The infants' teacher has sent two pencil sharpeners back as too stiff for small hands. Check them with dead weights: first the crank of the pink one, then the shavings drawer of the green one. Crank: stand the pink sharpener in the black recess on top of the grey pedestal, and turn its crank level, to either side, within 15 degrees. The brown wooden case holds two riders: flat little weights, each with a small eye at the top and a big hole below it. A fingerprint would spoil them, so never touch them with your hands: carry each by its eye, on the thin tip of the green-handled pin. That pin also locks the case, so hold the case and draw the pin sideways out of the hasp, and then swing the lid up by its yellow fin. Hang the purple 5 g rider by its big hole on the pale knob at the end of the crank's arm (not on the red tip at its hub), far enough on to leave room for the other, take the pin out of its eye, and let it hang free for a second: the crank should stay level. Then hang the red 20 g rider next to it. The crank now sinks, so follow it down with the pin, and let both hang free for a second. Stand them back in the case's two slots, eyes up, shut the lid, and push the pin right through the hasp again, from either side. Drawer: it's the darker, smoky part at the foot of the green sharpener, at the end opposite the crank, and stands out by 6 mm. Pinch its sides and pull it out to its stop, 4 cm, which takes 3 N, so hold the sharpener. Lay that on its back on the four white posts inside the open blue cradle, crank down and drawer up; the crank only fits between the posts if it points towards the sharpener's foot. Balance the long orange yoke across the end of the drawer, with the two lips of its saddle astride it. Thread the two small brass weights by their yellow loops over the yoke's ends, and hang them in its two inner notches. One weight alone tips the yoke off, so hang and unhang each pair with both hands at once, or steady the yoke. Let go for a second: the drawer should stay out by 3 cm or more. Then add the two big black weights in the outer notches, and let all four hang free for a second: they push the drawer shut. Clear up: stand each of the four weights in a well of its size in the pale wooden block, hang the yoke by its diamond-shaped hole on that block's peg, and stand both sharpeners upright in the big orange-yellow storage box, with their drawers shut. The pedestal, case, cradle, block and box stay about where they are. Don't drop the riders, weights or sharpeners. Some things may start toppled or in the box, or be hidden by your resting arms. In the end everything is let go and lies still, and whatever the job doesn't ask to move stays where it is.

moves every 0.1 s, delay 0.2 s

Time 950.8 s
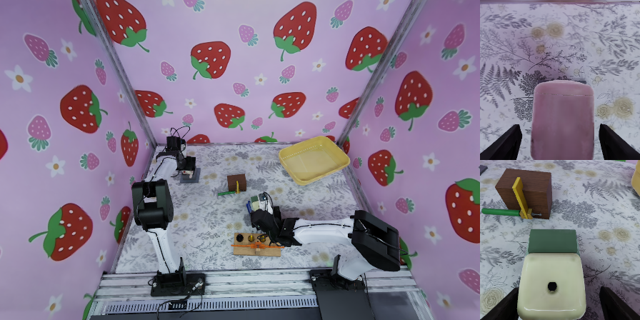C549 R524707356489561578598493519077 L432703412503585552600501494078

R491498506503497507500 L502496510504502500500
R490495505503498506500 L502495507503502500500
R492495504502498505500 L502496505
R493496503501498503500 L502498504
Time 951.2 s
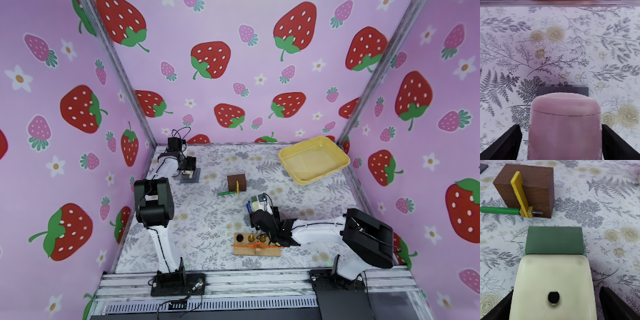C549 R523709357486560579598496520077 L431705415503584554600501493078

R494497502501498502493 L502499503501502500493
R495498502501498502493 L502499502501502500493
R496498502500498502486 L502500502501502500486
R497499501500499501486 L502499501501501499486
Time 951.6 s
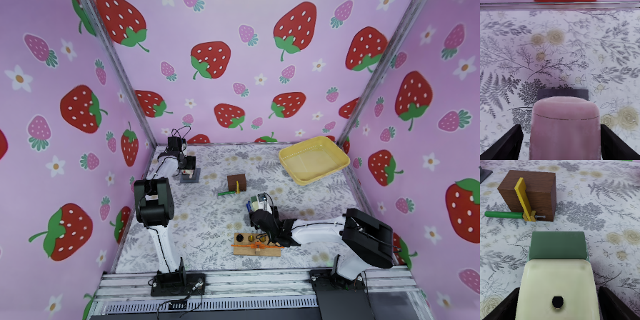C549 R522709358484558580598498521073 L431704415503584554600502493073

R499501500500499500486 L502500501501501499486
R499500499500499500486 L501500500500500500486
R500501499500500500486 L499500500500500501486
R500501499500500500493 L499501500500499500486
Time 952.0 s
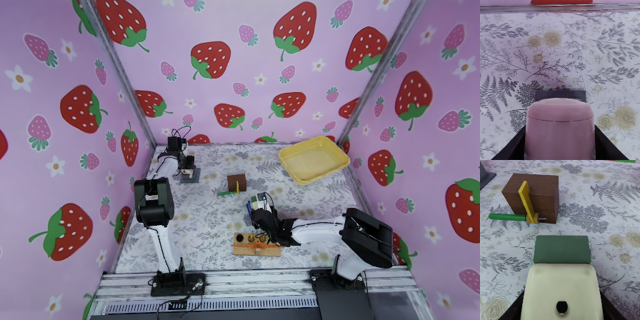C549 R521708358483558580598499522056 L432704416504583555600501491056

R500500499500500500493 L498500500500499500493
R500500499500500500493 L499500500500499500493
L499500500500499500493
hold
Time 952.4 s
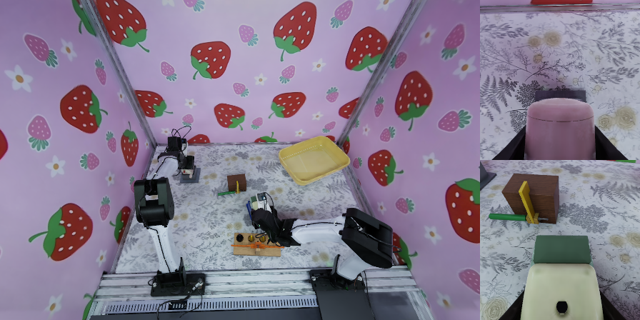C549 R521708358483558580598499522055 L432704416504583555600501491055

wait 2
R498487501501500501490 L500492499
R496472503502500503490 L500484498501500500490
R498463501501500502490 L498469494502500500490
R498455501501500502490 L495454491504500500490
R499447500500498501490 L496439481504500501490
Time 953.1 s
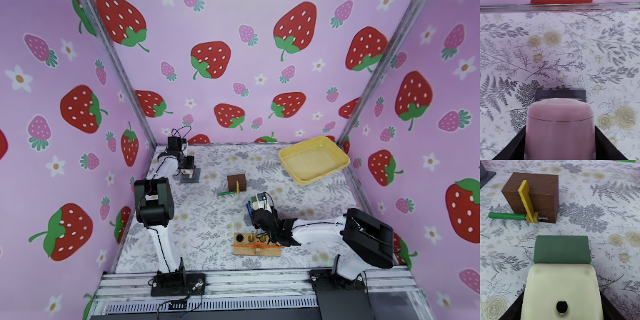C549 R522708358483559579597498522055 L432704415504584555600501491055

R502445499498497499490 L496427471505500501490
R511446496494493494490 L508425457504503501490
R519448494491490489490 L520431447502505501490
R535454494487487484490 L532440441501506501490
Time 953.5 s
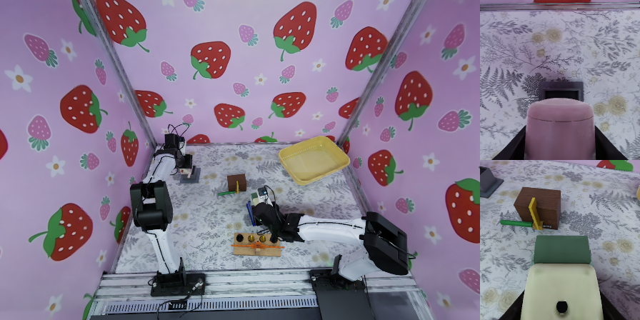C549 R522696357482561577597497525055 L432695410504585553600500492055

R545460492484484480490 L540452437498506501490
R556470490481481477490 L550463441497505500490
R562477487479479475490 L553467446498502500490
R564491486476477472490 L558468456500500499490
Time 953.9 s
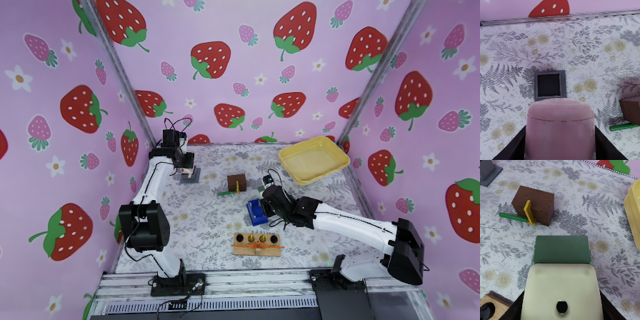C549 R531683358484573567593488535055 L442676396507583556599502485055

R563500486473476471490 L561466463502499498490
R562503486472475471490 L563481473500498499490
R562504486472475472490 L564491482499496500490
R564503487473475473490 L564498489500495500490
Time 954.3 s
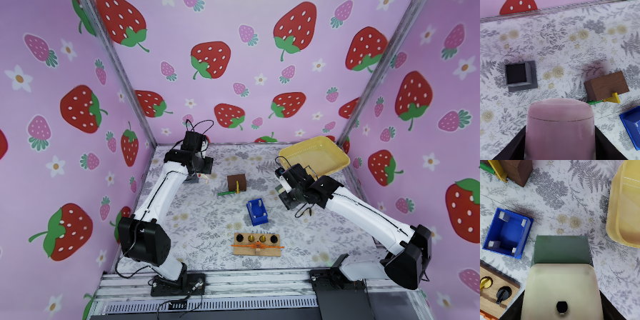C549 R552681359497588547581475552055 L465669384512584553597501477055

R565501488475475474490 L564506494500495501490
R564504490475476474490 L563509498501495500490
R564507492476476474490 L563506504503495499490
R562516490474477473490 L562507511504495498490
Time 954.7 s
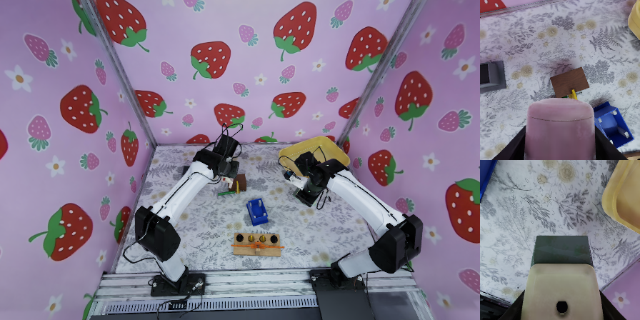C549 R572685358516596523563473573055 L490672379513585550596501472055

R561524488472478472490 L561511515505496499490
R552531488473480474490 L557519520504496499490
R546535489475482475490 L555524524504497499490
R533533493480484480490 L550529531504498498490
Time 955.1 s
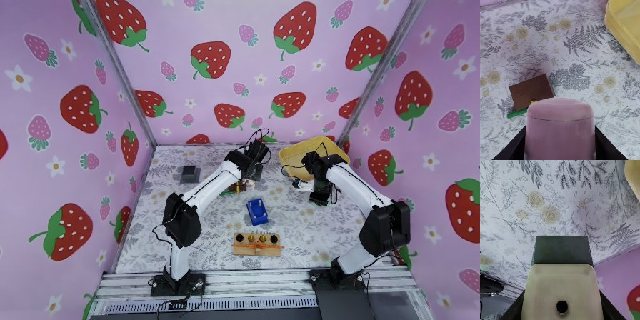C549 R590693358536593505542479588055 L514679381514586550596502471055

R524530496485487484490 L546531535505498498490
R516523496489491489490 L532532541505498498490
R511518494492494492490 L521532545505497498490
R508509494494496494490 L513528537505497498490
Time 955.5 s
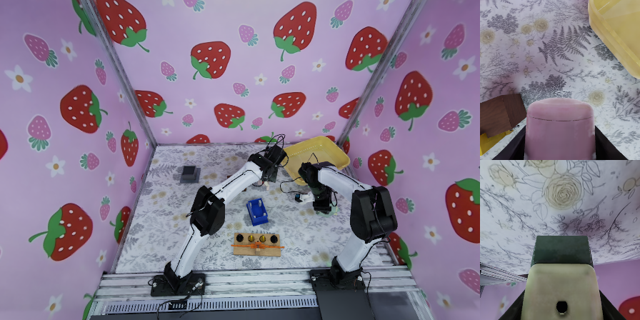C549 R598708356552585493527492596055 L531695390514586549595501470055

R508504493495497495490 L510524530504499498490
R507498493495498496490 L504519518503499499490
R507495493495498496490 L503515511503500499490
R506494492495498496490 L503503508504501498490
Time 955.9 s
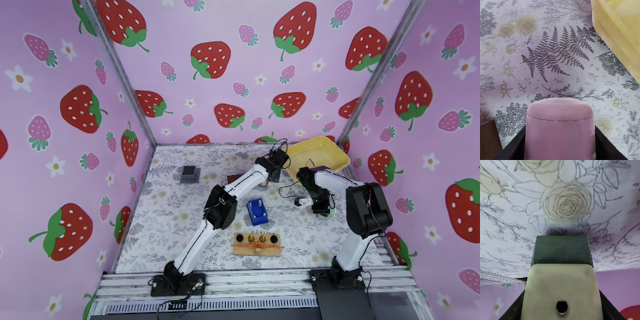C549 R599713356554584492524493597055 L537710399513586549596502472055

R507494491495498496490 L503496507504501498490
R507494491494498496490 L502491506504501498490
R507493490494498496490 L501490505504500499490
R506493491494499496490 L500491504
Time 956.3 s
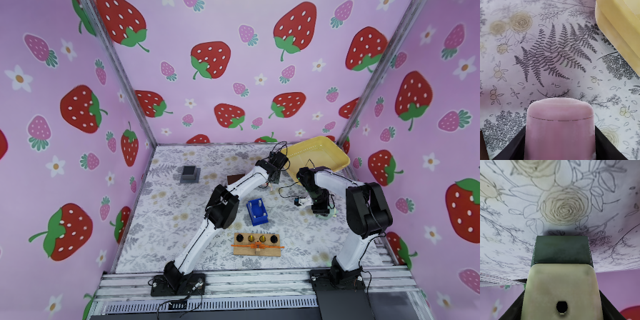C549 R599714356554584493523493597055 L538714401514585550596501471055

R505494491495499497490 L498492503
R503495494496500498490 L498492502
R501497497 L498492502
R500498499 L498492502
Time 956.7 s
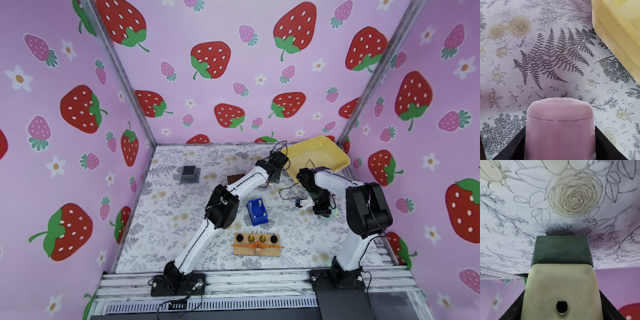C549 R601712354557582491522496597055 L539714402515585551596500471055

R500499502 L498493502
R499499503 L498493502
R499500503 L498493502
L499494501
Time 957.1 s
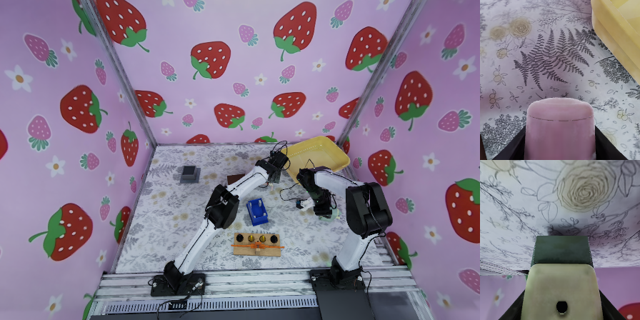C549 R601712354557581489522498598055 L538714402515584552596501471055

L499494501
L500494500
L500494500
L500495500
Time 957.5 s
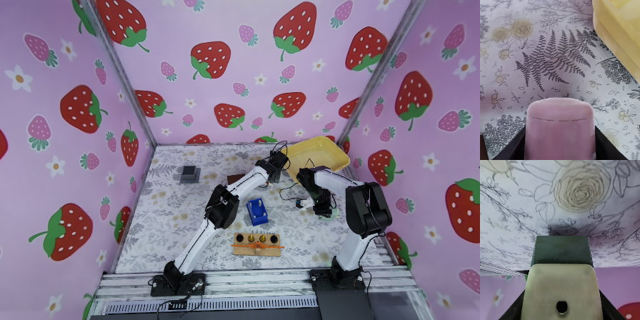C549 R601712354557581489522497598055 L538714402514584552596502471055

L500495500
L500495500
L500494500
L500495500
L500497501
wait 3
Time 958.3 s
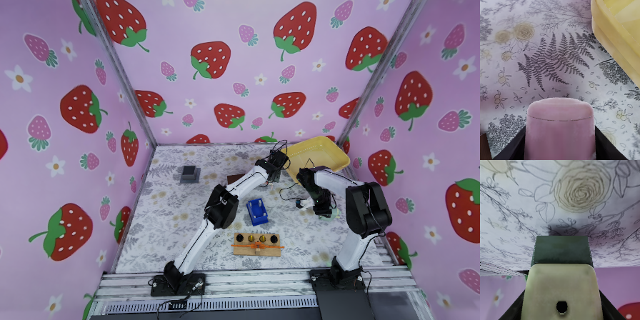C549 R601712354557581489522497598055 L538712402514584553596502471055

R500501500 L500503500499500500490
R501502500 L500505499
R501505500 L500506500498500500490
R501508500 L501507500
R501511500 L500511499497500501490
R501512499 L499516497496500501490
R501511497 L499519497495500501490
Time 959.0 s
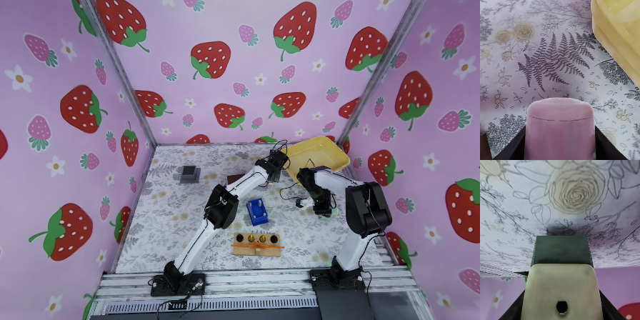C549 R601712355557582490522496597055 L538712402514584553596502471055

R501509496 L499522497494500502490
R500506496 L500522496494501501490
R501505496 L500522496494501501490
R501504496 L501523496494501501490
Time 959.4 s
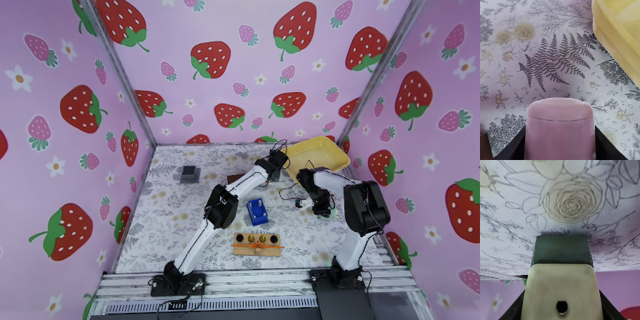C549 R601715355557582490523496597055 L538712402514584553596502472055

R501504495 L501523496495501502490
R501504495498500500523 L501523495495501502525
R501504495498500500523 L501523496495501502525
R500503497499500500516 L501522496495501502516
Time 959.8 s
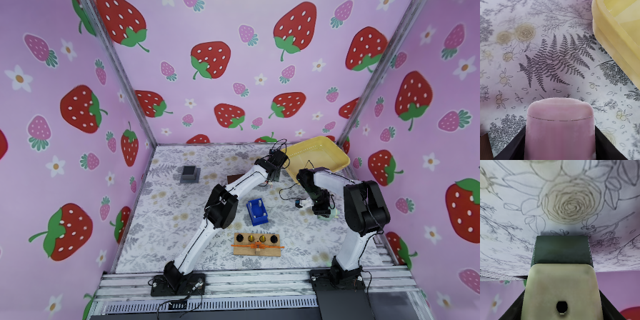C549 R601715355557582490523496597058 L538711403515584553596501472058

R499502499 L500521495495500502500
L498518494495500502500
L497511495497500502500
L498504497
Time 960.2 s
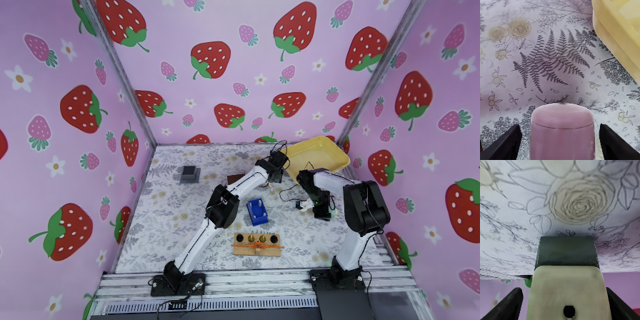C549 R602716354557581489523497597077 L538715402515585551596501471078

L498502498
L498501498
L498502498
L499501499
hold
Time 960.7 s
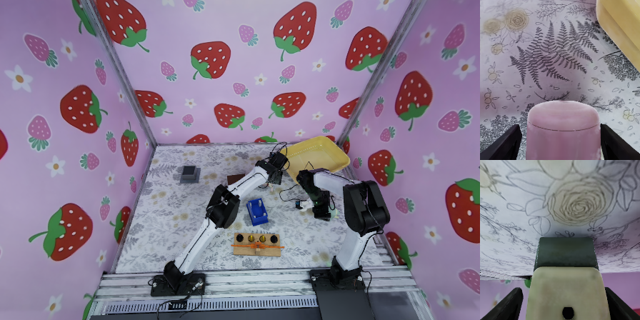C549 R602716354557581489523497597077 L538717402514586549596501471078

L500497500
L500497500
L500498500
L500498500
L500497500
L500497501
L500497501
L500497501
R494494505501498501500 L504483497502501498500
R489488511503497501500 L509470494504501497500
R485479512503498501500 L510462490504502497500
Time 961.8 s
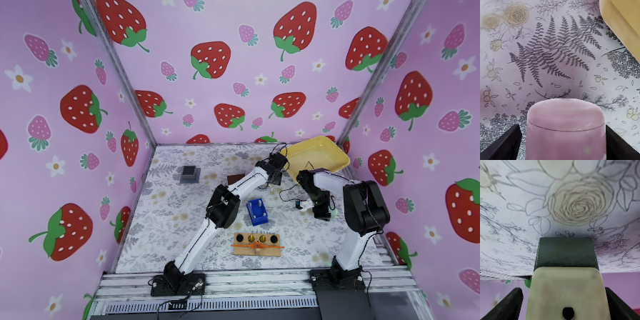C549 R602716354557581489523497597077 L538718401513587548596502471078

R482471512502498501500 L510454487505502496500
R482460507503499503500 L505450486504501496500
R483451503504500505500 L498451487503499497500
R491450498505501511500 L492465490500498500500
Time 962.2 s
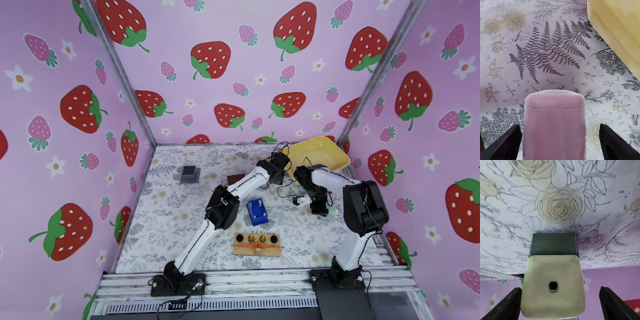C549 R597711359557582494520493598077 L540712398516586549595500469078

R497450496506502516500 L489481490498498502500
R504461490506501523500 L491489493498498503500
R509472487505499528500 L493490495
R511482487506497533500 L495488498
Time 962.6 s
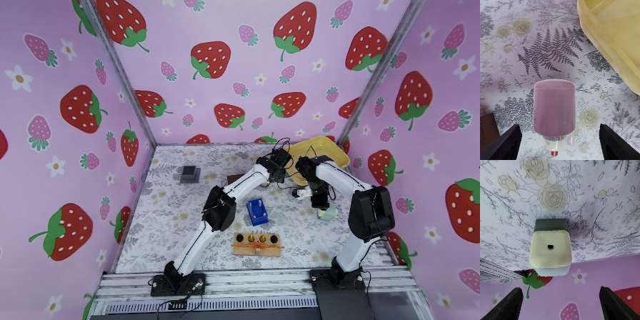C549 R594698360548588498523490597077 L539704395516586549595500470078

R509488490508494536500 L498486500
R507496497511492538500 L499486500
R504500501514490539500 L499486500
R500509505513490538500 L499486500
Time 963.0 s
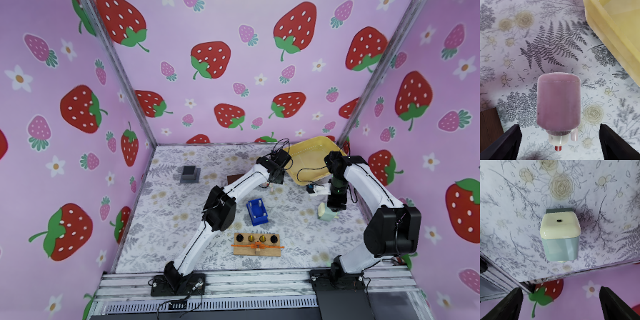C549 R602693355520598500531494595077 L537705394514587547596501471078

R496515508512490536500 L499486500
R491511510512490528500 L499487500
R490507511511492521500 L500490500
R490499510510493513500 L500496500
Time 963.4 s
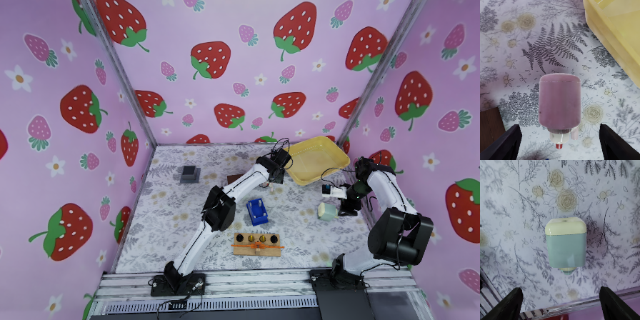C549 R606698352485599506532499595077 L537703394514587548596501471078

R492495510508495508500
R494496508506497505500 L501502500
R496496506505498504500
R497496505504498503500
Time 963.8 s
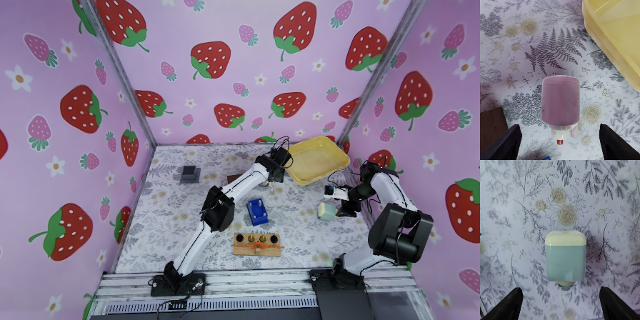C549 R604700353473596510528498596077 L537701394514586549596501471078

R498496505504499503500
R498497504503499502500
R499497503
R500498502
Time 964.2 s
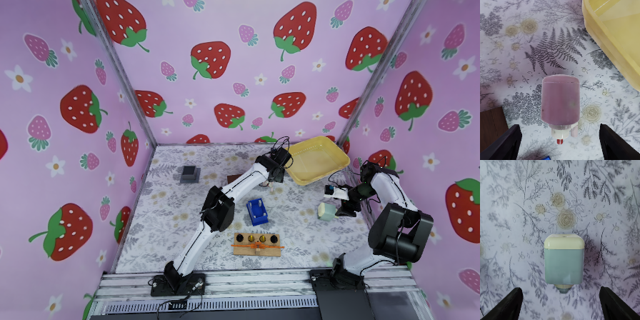C549 R603700354471595511526497596077 L537701394514586549596501471078

R500498501
R501499501
hold
hold
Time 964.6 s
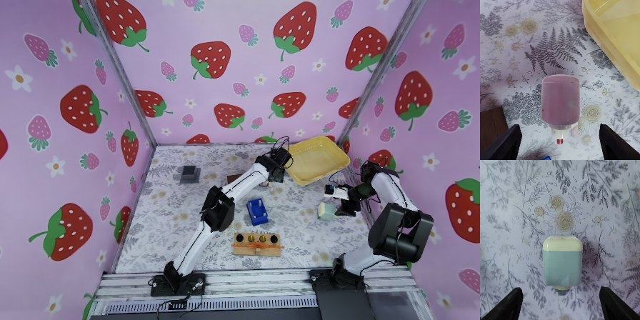C549 R603699355469594512526496597077 L537701394514586549596501471078

L501502500
L500502500
L500503500
L500504499
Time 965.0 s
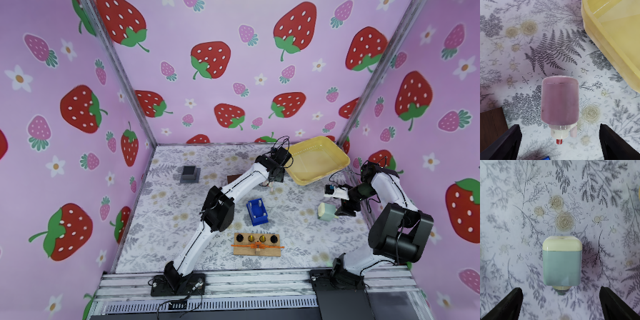C549 R603699355469594512526496597077 L537700394514586550596501471078

L500504499
L500503499
R498501501 L500503499
R495504502500498500500 L500503500
R493512502 L500503499
R491519501500498500500 L500503499
R488528500 L500503500
R488532500 L500503500
